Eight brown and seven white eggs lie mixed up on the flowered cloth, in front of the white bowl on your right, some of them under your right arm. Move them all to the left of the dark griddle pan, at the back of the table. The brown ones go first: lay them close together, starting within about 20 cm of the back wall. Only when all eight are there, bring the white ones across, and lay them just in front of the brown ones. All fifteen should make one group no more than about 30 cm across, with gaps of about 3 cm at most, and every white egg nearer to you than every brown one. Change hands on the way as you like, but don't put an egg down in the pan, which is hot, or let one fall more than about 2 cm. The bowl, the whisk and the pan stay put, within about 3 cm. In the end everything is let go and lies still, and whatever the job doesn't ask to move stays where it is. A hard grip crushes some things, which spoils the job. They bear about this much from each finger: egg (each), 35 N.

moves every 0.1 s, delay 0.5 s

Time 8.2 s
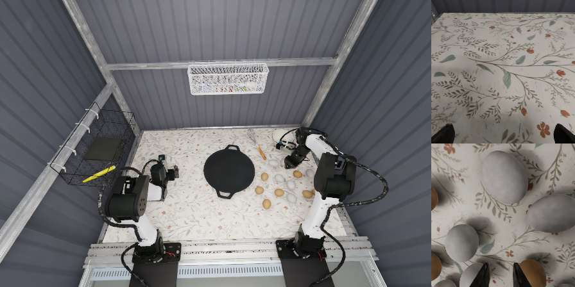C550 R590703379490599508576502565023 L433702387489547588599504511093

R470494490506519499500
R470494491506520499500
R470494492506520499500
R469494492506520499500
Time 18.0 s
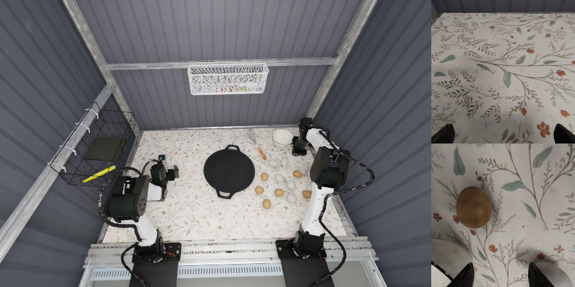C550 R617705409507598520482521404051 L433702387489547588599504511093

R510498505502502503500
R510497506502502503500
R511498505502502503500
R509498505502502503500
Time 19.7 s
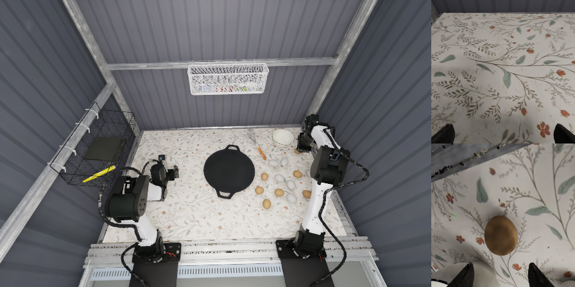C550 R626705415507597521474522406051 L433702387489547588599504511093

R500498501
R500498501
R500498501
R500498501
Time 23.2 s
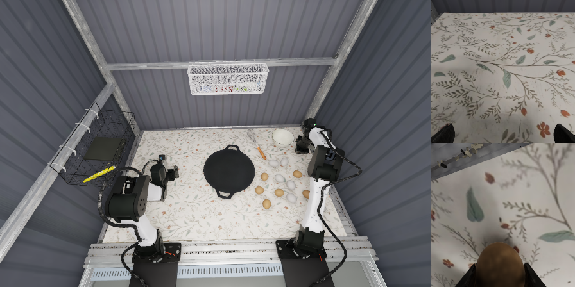C550 R628715419505598517474518405041 L433702387489547588599504511093

R464473474504487500500
R459477480507486499500
R460481485509486499500
R461484485509487499500
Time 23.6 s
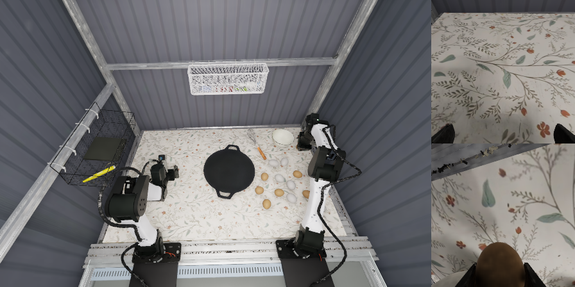C550 R627707418504599517477517404041 L433702387489547588599504511093

R463485486509488499500
R463484486510488499500
R463485486510488500500
R462486484509487500500
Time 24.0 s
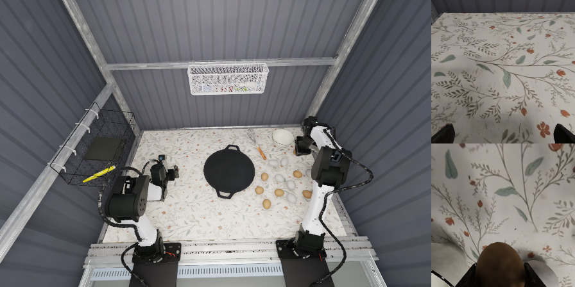C550 R617704406500599513488513402041 L433702387489547588599504511093

R463487484509487500500
R462488483508488500500
R462489482508488500500
R462489482508488500500
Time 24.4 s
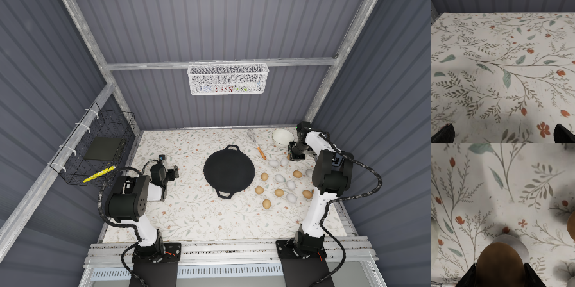C550 R607704399498599514498514401041 L433702387489547588599504511093

R462490481508488501500
R462490481507488501500
R462491480507488501500
R462492479507488501500
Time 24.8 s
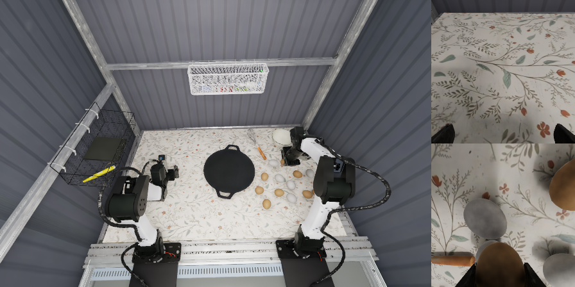C550 R594704390495599516512517402041 L433702387489547588599504511093

R461493477507488501500
R463494479506489501500
R463494479506489502500
R463495478506490502500
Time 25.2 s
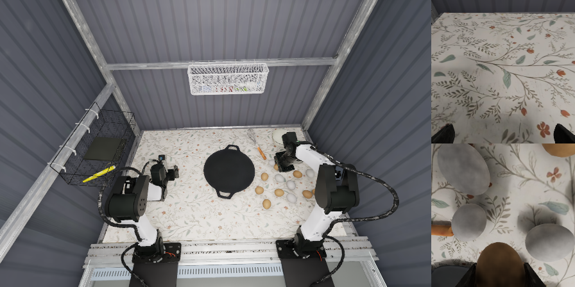C550 R584703383493598517522518404041 L433702387489547588599504511093

R464495478506490502500
R463495478505491502500
R464495479505492502500
R465496478505492502500
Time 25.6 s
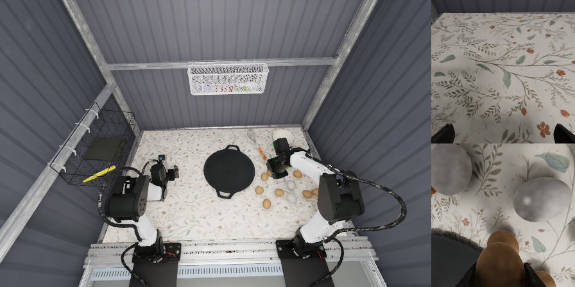C550 R570703373490598518536520409041 L433702387489547588599504511093

R466496477505492502500
R465496478505492502500
R465496479505493502500
R464497480505493502500
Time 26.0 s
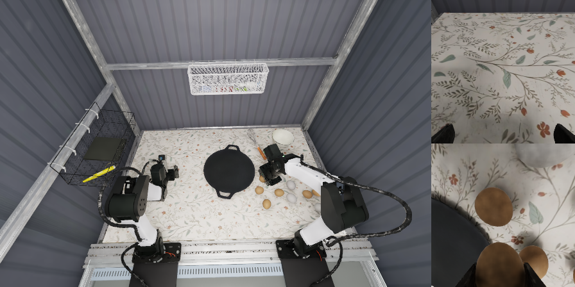C550 R560703366487598517547521414041 L433702387489547588599504511093

R464497481505493502500
R463497483505493502500
R462498484505493502500
R461499485504493502500
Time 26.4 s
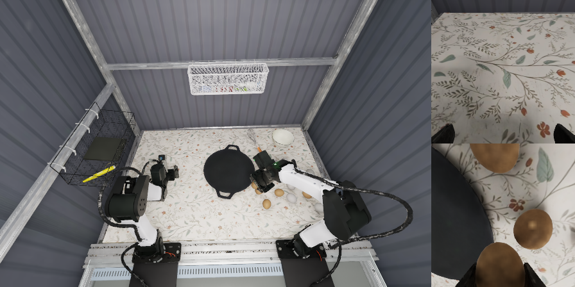C550 R547704357484597516559522422041 L433702387489547588599504511093

R459499487504493502500
R457497490504493503500
R454493492506493504500
R453493492506493504500
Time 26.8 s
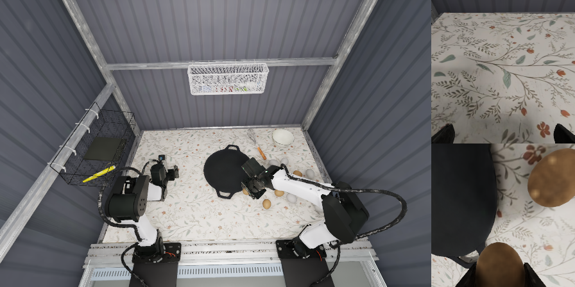C550 R536704350482597515567523429041 L433702387489547588599504511093

R453494490505493504500
R453496489504493502500
R456497490503493502500
R467496494503496501500
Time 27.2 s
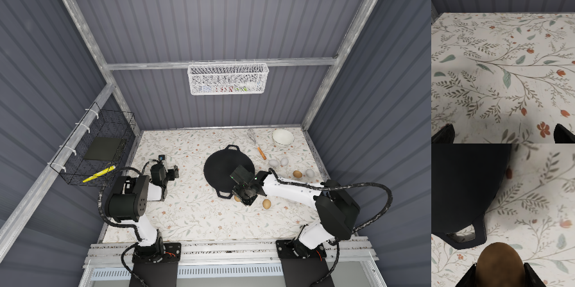C550 R523706342481597512576522439041 L433702387489547588599504511093

R475502495502497500500
R480505496501498499500
R481509495501498498500
R484507495501498498500
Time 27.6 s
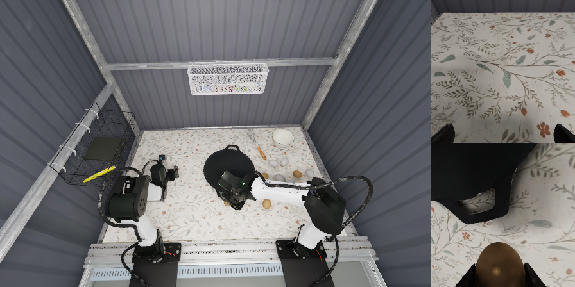C550 R510706336480597511582523448041 L433702387489547588599504511093

R488506497
R492504500501500499500
R494505501
R493505501
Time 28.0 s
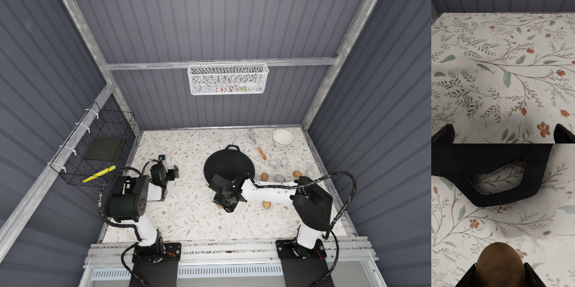C550 R503708335480597510585522452041 L433702387489547588599504511093

R494505501502501500500
R493505501
R493504501
R492501501
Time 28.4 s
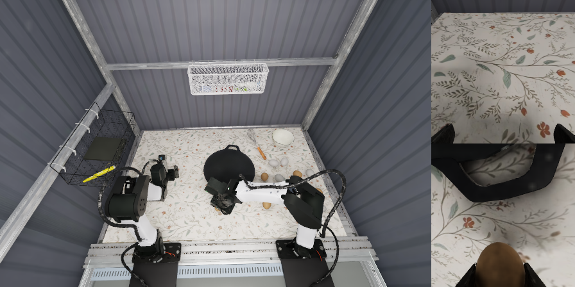C550 R500712333483598508587518454041 L433702387489547588599504511093

R493499501502501502500
R493499501
R494499501
R494498501
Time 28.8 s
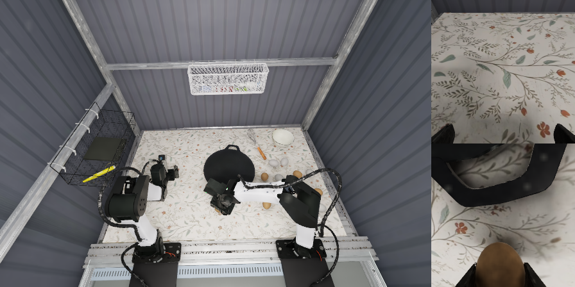C550 R500715333485599506587516454041 L433702387489547588599504511093

R494497501
R495498501
R497498502
R498498502
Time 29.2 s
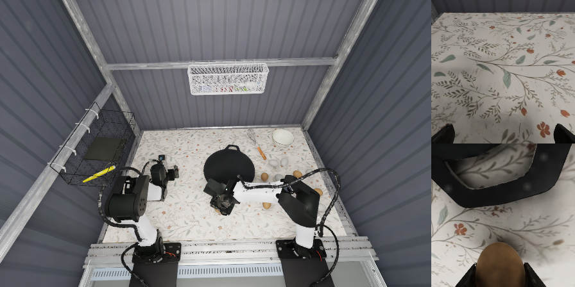C550 R500716333485599507587516454041 L433702387489547588599504511093

R499499502
hold
hold
hold
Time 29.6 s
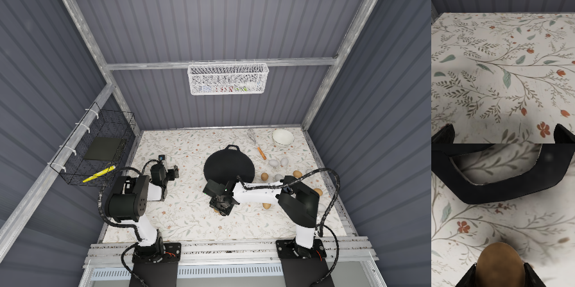C550 R499715333484598508587518454041 L433702387489547588599504511093

hold
R500500500500500500514
R500500500500500500514
R500500500500500500509
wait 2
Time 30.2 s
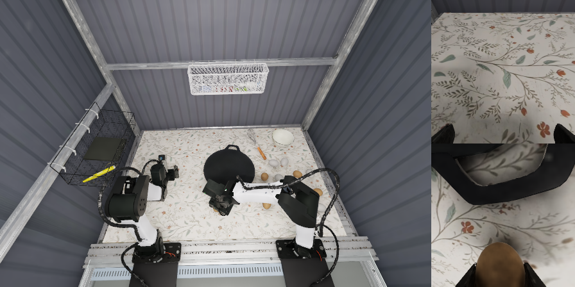C550 R498715333484598508587518454041 L433702387489547588599504511093

hold
R503493498 L507495494499502499495
R505486497 L514491488498504499495
R508476496 L523491478497506498491
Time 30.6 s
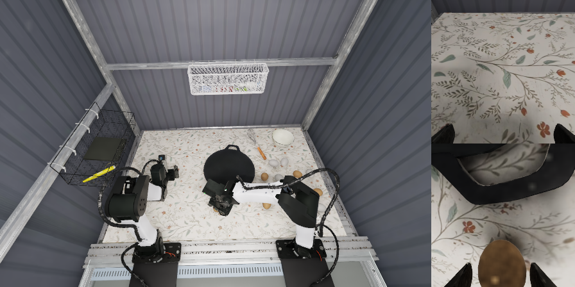C550 R498715333483598509587519454054 L433702387489547588599504511093

R510466495 L530493472496507497494
R514460495501499498500 L532501468494508497491
R519460494501498497500 L531506467493507496494
R528470495500497494500 L531507466493507496491
R536479494499497492500 L531506466493506496494
R541486496499496492500 L530505467493506497490
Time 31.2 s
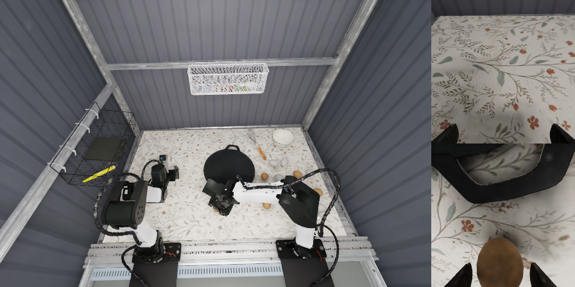C550 R499714333484598508587518454054 L436699385491546588600504508086

R544491498500496492500 L528506467493506497493
R547498499500496491500 L526508466492505498491
R548503498500495490500 L525510465491504499494
R547505498500495491500 L525510465491504499491
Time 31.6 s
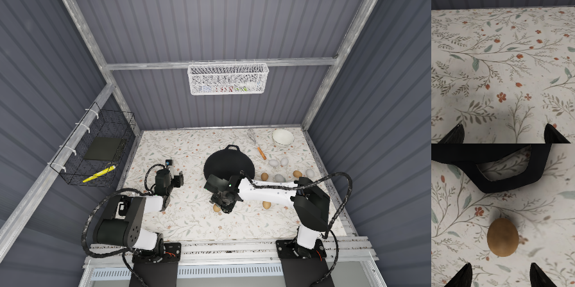C550 R502703332485598509587518455054 L448697375502550587600501497074

R547504498500495491500 L523510465491503499493
R546503499500495492500 L522511465491503500500
R545503498500494492500 L521511465491503500500
R545504498499494491500 L520512466491503501500
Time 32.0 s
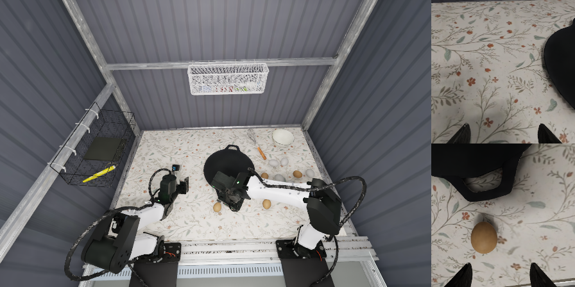C550 R511700332489599510589514457054 L459696365513552584599497486062

R545504497499494491500 L519512466491502501500
R545504497499494491500 L519511467491502501500
R546505495500494491500 L519509468492501501500
R545505495500495491500 L519505471493501501500
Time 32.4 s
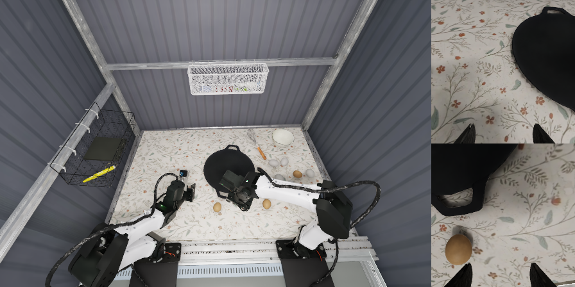C550 R521700333494599510591509459054 L469695357521555581597494478055

R545505495499495491500 L520501473494501501500
R545505496499495491500 L522497476495501500500
R544506495499494491500 L522496477496501500500
R534505493499494493500 L513498486497498501500
